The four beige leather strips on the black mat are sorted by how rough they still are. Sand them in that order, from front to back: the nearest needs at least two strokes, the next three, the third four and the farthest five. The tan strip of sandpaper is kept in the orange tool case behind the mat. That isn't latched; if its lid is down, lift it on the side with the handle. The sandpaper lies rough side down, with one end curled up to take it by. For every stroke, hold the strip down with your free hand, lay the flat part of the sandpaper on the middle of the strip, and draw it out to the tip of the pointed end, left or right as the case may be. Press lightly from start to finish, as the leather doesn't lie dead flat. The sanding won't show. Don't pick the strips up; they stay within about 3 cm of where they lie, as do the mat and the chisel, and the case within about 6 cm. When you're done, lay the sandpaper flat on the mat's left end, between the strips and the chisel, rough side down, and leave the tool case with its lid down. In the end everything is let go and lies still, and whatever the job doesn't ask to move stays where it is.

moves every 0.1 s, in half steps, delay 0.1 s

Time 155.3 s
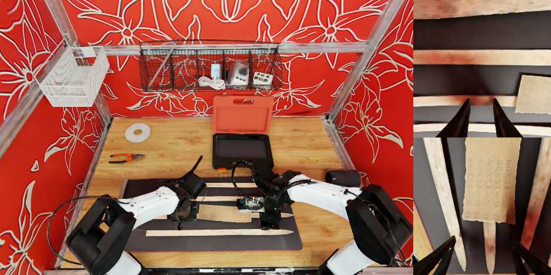C549 R548712334486599503507498600084 L476715337498598518600502500037

R457500518508506514500
R464498513506504510500
R461496513504504510500
R462498514503504508500
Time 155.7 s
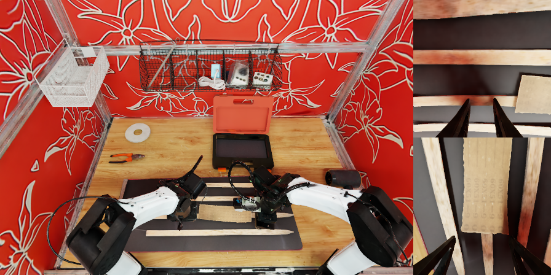C549 R544712335482598507508495600084 L476715337498598518600502500037

R463498516503504508500
R461498517501502506500
R465500515501502506500
R471500514501502506500
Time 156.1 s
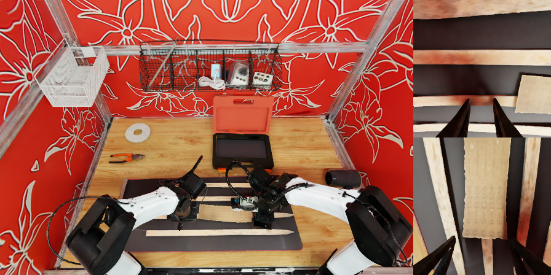C549 R542712335481598507509494599084 L476715337498598518600502500037

R477502512501502506500
R477502512
R477502512
R479502511
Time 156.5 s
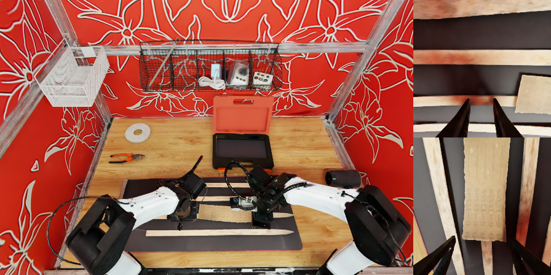C549 R541712335481598507509494599084 L476715337498598518600502500037

R481500512
R486498508
R492498505
hold
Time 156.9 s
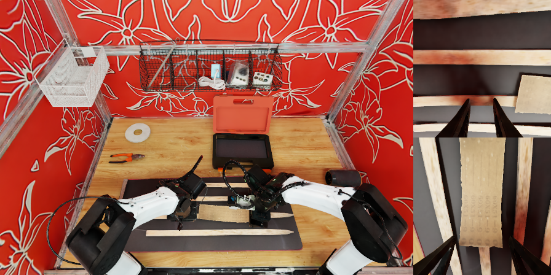C549 R539712336479597508510494599084 L476715337498598518600502500037

hold
hold
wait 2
R497500499499502498490
R493500500498502497490
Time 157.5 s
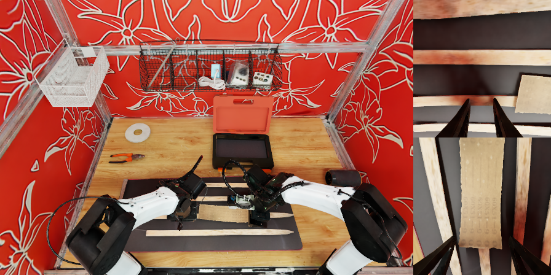C549 R538712337478597508510494599082 L476715337498598518600502500037

R488502500496502498494
R489502497495504496500
R492502495494504494500
R494502494494504494500
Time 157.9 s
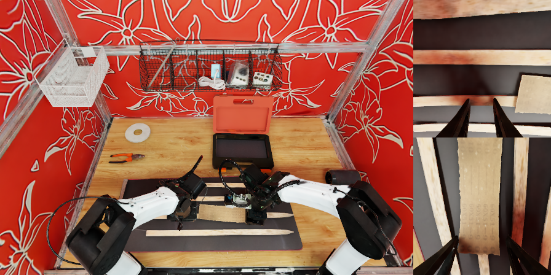C549 R536712337478597507510495599075 L476715337498598518600502500037

R497502495494504494500
R501504494495504496500
R506502494495504496500
R508502495
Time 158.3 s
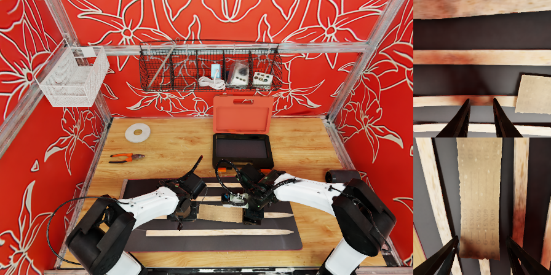C549 R534712337479598506512496599075 L476715337498598518600502500037

R507502496
R507502496
R507502496
R505502497
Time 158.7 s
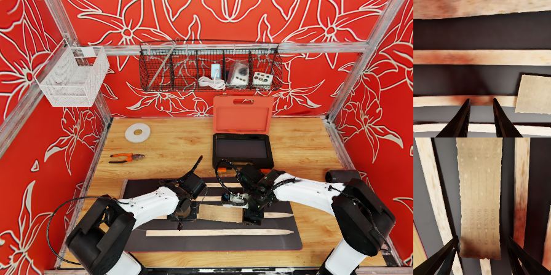C549 R534712337480598505512497599075 L476715337498598518600502500037

R505502497
hold
hold
hold
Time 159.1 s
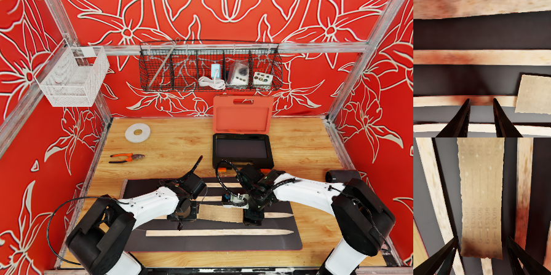C549 R534712336481598505512498599075 L476715337498598518600502500037

R501500502500500500490
R501500502500500500490
R501500502500500500494
hold
hold
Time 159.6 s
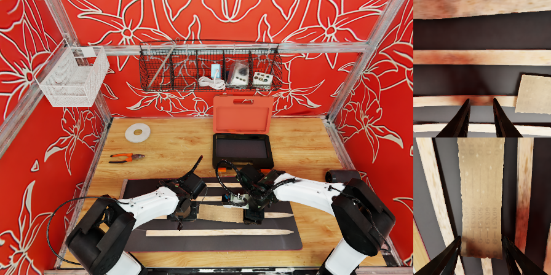C549 R534712336481598504512498599065 L476715337498598518600502500037

hold
R500500500500498500477
R500500500500498500477
R500500500500498500484
R500500500500500500485
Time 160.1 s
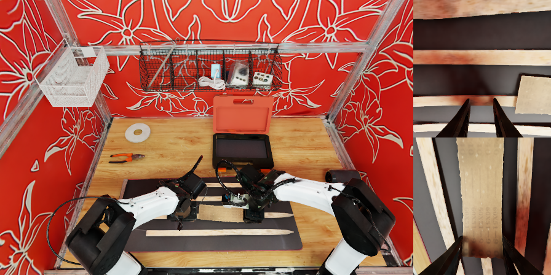C549 R535712336481598504512498599058 L476715337498598518600502500037

R500500500500500500485
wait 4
R500492500
R500482500
R505468497501498502490
R510454494
R523454488502494503490
R533456484504490507490
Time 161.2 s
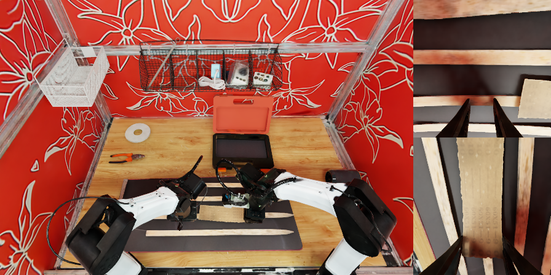C549 R535710335482598503512499599058 L476715337498598518600502500037

R521470492504486507490
R506490494501484506490
R489504497499484506490
R479508504499488506490
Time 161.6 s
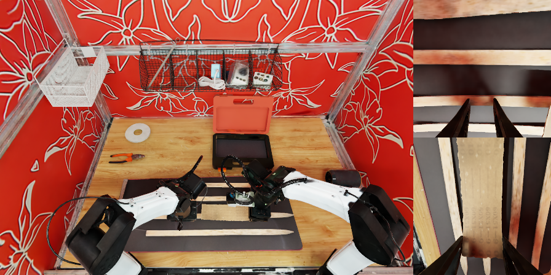C549 R537705335479598504507497600058 L476715337498598518600502500037

R475508509500490504490
R472502515503492505490
R472498515504494507490
R474496511504494507490
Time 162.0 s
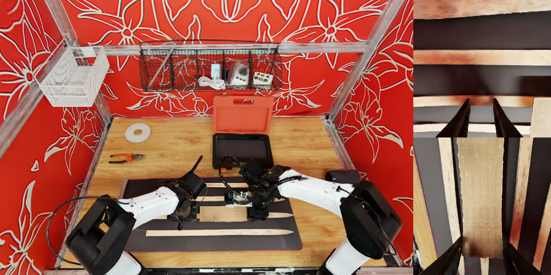C549 R536707336479598502504499600058 L476715337498598518600502500037

R476498508503494505490
R476498508503494505490
R475498509503494505490
R478498507503494505490
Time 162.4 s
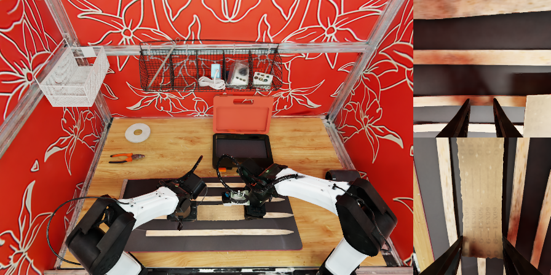C549 R533707338478597502502499600058 L476715337498598518600502500037

R483498503503496505490
R488496503503496505490
R489496502502496503490
R489496502
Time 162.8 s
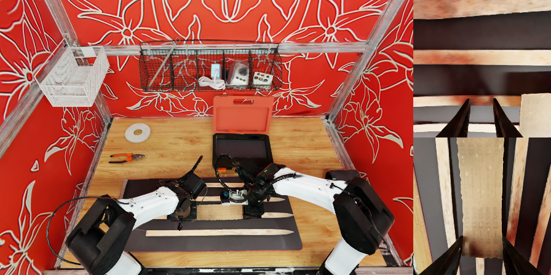C549 R532707338477597502501499600058 L476715337498598518600502500037

R489496502
R491498501
R494500499
R496500500
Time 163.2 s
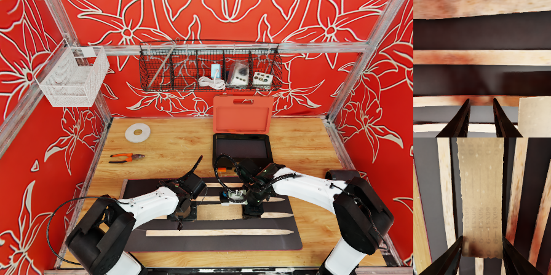C549 R531707338476597502500498600058 L476715337498598518600502500037

hold
hold
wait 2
R502516499503502501490 L500508500
R503534498 L500512500
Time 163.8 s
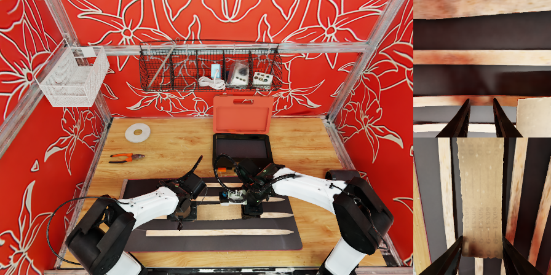C549 R531707338476597502500498600058 L476715337498598518600502500037

R511540495 L500512500
R517538494 L500512500
R524528497 L500512500
R529520501 L500512500
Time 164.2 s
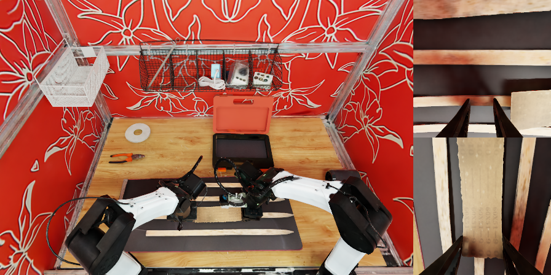C549 R531711338475597503499497600058 L476715337499598519600501500037

R541516498 L500512500
R554510499 L500512500
R569504497 L500512500
R586502494502504492490 L500512500
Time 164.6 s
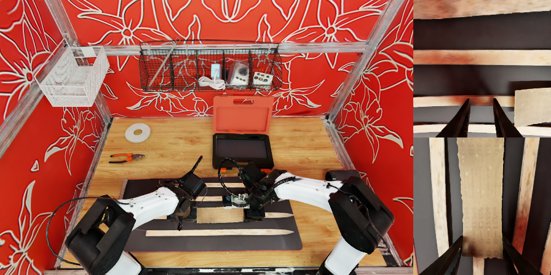C549 R534713338473596503499497600058 L476715337499598519600501500037

R591502491502502492490 L500512500
R589502487500502493490 L500512500
R590504486501500494490 L500512500
R588506486 L500512500
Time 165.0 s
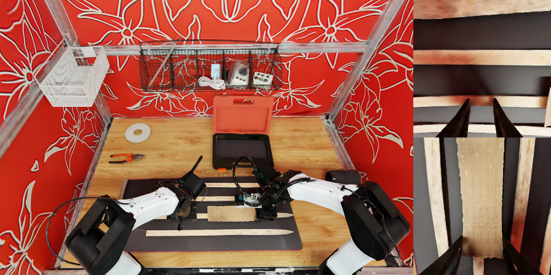C549 R545713339473596504502496600058 L476715337499598519600501500037

R587508484498498497490 L500512500
R585508485 L500512500
R585510482496496498490 L500512500
R586510479498496497490 L500512500
